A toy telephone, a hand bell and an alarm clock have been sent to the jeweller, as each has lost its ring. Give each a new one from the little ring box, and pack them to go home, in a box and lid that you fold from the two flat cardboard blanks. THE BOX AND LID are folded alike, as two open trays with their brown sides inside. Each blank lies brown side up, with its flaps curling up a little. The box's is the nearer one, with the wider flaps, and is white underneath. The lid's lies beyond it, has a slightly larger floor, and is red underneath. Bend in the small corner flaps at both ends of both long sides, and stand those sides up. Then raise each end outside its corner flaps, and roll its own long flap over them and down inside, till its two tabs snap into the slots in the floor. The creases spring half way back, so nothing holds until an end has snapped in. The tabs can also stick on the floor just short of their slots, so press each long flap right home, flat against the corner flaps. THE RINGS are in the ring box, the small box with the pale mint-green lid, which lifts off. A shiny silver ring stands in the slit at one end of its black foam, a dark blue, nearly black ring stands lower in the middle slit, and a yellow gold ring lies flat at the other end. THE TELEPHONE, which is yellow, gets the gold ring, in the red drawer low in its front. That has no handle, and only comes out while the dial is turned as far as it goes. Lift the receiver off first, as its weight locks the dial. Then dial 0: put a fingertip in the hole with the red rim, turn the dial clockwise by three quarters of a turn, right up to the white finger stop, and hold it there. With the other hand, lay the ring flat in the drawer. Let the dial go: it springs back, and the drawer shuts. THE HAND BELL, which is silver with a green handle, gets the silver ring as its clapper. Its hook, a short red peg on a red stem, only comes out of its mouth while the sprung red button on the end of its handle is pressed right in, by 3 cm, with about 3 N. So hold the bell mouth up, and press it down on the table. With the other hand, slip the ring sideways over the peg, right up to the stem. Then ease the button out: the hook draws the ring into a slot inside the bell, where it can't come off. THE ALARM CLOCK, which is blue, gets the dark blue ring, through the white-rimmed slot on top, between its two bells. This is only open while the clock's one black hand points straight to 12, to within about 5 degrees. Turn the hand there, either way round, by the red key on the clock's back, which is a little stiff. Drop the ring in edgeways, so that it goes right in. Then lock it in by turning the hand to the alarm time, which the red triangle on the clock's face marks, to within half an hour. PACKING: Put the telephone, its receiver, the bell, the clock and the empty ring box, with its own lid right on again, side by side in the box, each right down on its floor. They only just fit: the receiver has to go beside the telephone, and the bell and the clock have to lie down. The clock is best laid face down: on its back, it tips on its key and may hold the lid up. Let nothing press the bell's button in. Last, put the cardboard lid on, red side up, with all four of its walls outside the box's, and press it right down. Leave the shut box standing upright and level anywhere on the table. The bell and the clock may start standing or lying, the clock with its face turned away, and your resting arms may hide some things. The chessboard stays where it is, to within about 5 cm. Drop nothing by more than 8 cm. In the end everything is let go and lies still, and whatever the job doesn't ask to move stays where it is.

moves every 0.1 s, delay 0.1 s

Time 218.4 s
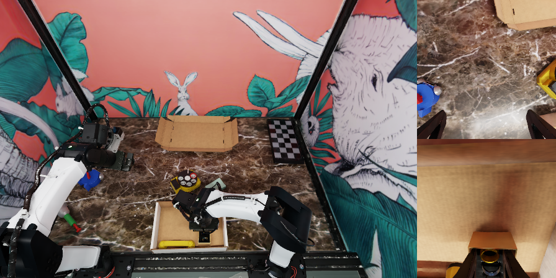C550 R495714317499600506600501501028 L416673367508587549599501483095

hold
R500500500500500500487
R500500500500500500487
R501500500500500500493
R500500500500500500495
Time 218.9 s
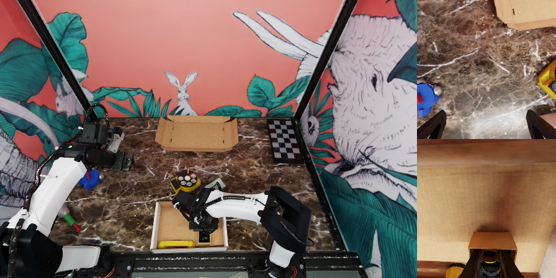C550 R495714317499600506600501501021 L416673367508587549599501483095

R500500500500500500495
R500500500500500500495
R500500500500500500505
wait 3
R501493500
R501486500
R501477500
R500468500
R498455502
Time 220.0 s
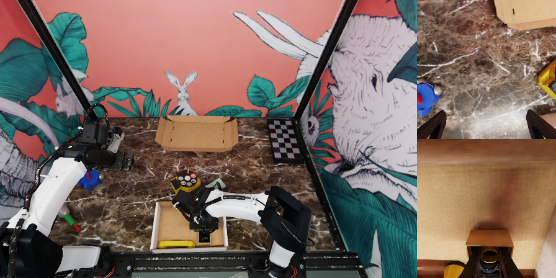C550 R495713317501600505600499502021 L416673367508587549599501483095

R500447502
R503445502500501501500
R509454511500507500500
R514463519500512500500
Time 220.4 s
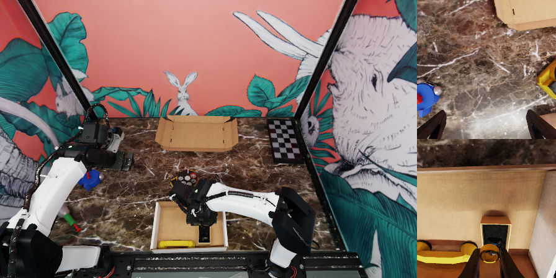C550 R493700319499600507600501501021 L416673367508587549599501483095

R517476530500518500500
R516483536500522501500
R510488527500517501500
R507492524500516501500 L515505501497498496460
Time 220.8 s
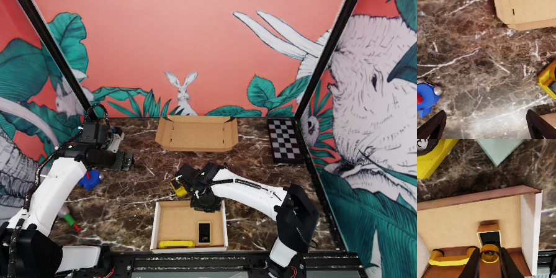C550 R498694329499600507599502484021 L416673367508587549599501483095

R506494523500515500500 L529510501495495493460
R506494528500517501500 L540516501492492490460
R505493523500513501500 L530517501492493492460
R505493523500514502500 L527518502492490493460
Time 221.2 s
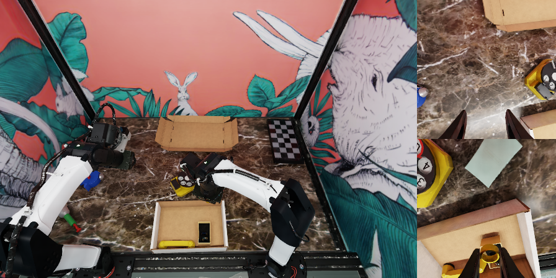C550 R500694337501600507595502470021 L424674367513588546599494484038

R505493525501514502500 L530516503492488492472
R505493530501517502500 L539518503491487491488
R504494522501513502500 L528516503493489494500
R505493524501514502500 L527516503493488494500
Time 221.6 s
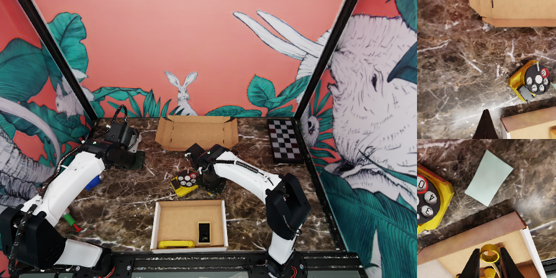C550 R502694346501600507590502457021 L435678366517590540599485491000

R506493527501515502500 L530516504492486494500
R506492535501517502500 L539519505491486494500
R505494526500513501500 L528517504493488496500
R506494525500513501500 L526517503493486497500
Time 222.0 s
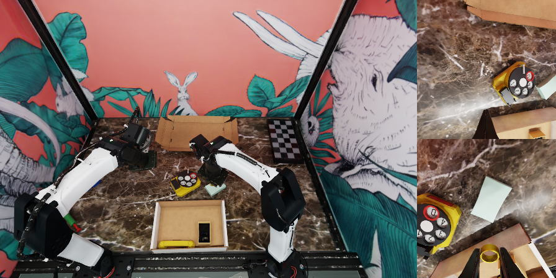C550 R504694355501600508584504445021 L446682367520591535598478501000

R507494527500515501500 L528517504492485497500
R508493535501517502500 L537520504491484496500
R511494541501519502500 L540524502489483497500
R512494541500519502500 L538525501489481498500
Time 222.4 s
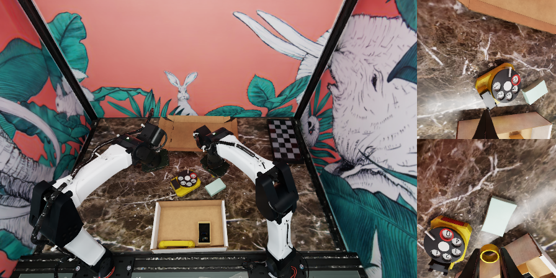C550 R506694365501600509576505435021 L457685368522593531595473513000

R510494540500519501500 L537523501490481498500
R510497537499518501500 L535524500489480500500
R510500533499517501500 L533525498489479501500
R511502528498516500500 L530525498489480502500
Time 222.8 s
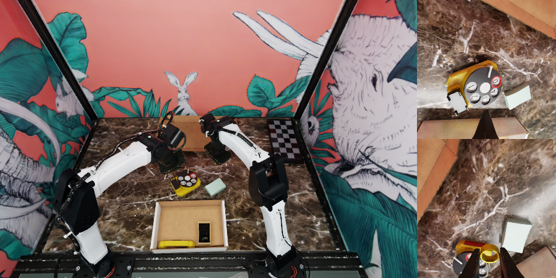C550 R509694380501599511563508423021 L472689369523594526591469528000

R508501517498512500500 L516522496491484503500
R504506508497508500500 L506523496493487504500
R502510500496505499500 L500524497494490505500
R501513500496504499500 L500525497495492505500
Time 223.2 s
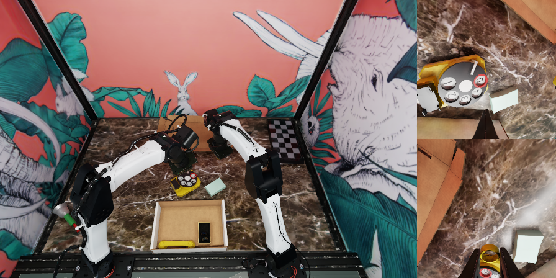C550 R512696387502600509555506417021 L480692369523595523586469541000

R500513500497503499500 L501526497495494505500
R500510501498503500500 L501523497496495505500
R499507501499503500500 L501522499497496505500
R499508501498503500500 L501521499498496505500
